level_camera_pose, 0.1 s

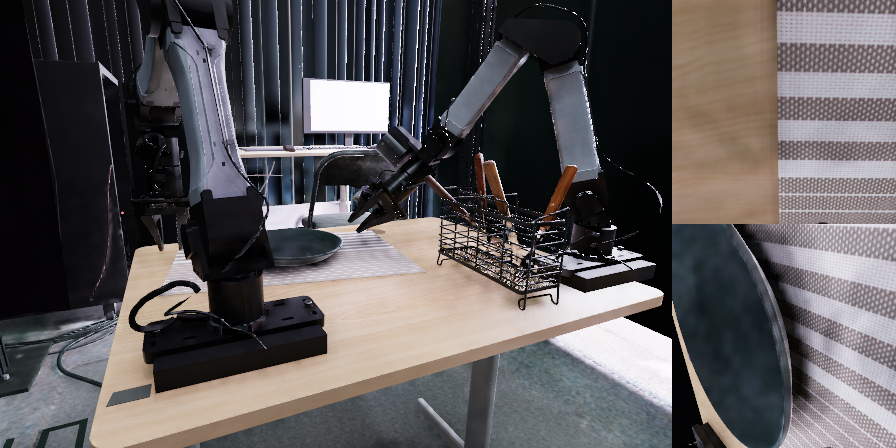R 46 189 780, -75 62 -24, 60 78 15, 27. L -307 206 682, 0 100 -2, 97 0 25, 31. Camera 249, 0 24 97, 100 0 0
R511547445425562476560578515027 L423552421500600498597500525031

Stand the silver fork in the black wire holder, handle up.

R512546445425562476560578517027 L423552421500600498597500525032
